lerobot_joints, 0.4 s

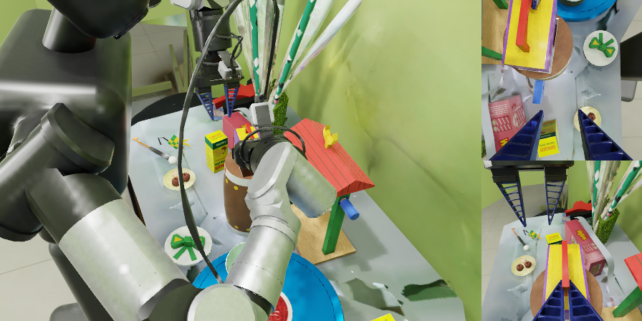R joints -48 -54 39 -112 70 -51 40, 322 48 300, -6 92 -39, 100 6 0, 7. L joints -50 89 -28 -134 -73 -75 -73, 267 167 302, 3 -40 -92, -98 -21 6, 42. Camera 169 -611 851, 14 73 -67, 98 -19 0
{"right_j1.pos": -47.8, "right_j2.pos": -53.6, "right_j3.pos": 39.1, "right_j4.pos": -112.0, "right_j5.pos": 70.1, "right_j6.pos": -50.6, "right_j7.pos": 39.7, "right_grip.pos": 7, "left_j1.pos": -50.1, "left_j2.pos": 89.2, "left_j3.pos": -27.7, "left_j4.pos": -133.5, "left_j5.pos": -72.8, "left_j6.pos": -75.0, "left_j7.pos": -73.3, "left_grip.pos": 41}

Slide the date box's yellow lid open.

{"right_j1.pos": -47.8, "right_j2.pos": -53.6, "right_j3.pos": 39.1, "right_j4.pos": -112.0, "right_j5.pos": 70.1, "right_j6.pos": -50.6, "right_j7.pos": 39.7, "right_grip.pos": 0, "left_j1.pos": -64.4, "left_j2.pos": 81.2, "left_j3.pos": -32.0, "left_j4.pos": -122.3, "left_j5.pos": -67.4, "left_j6.pos": -77.3, "left_j7.pos": -66.7, "left_grip.pos": 41}
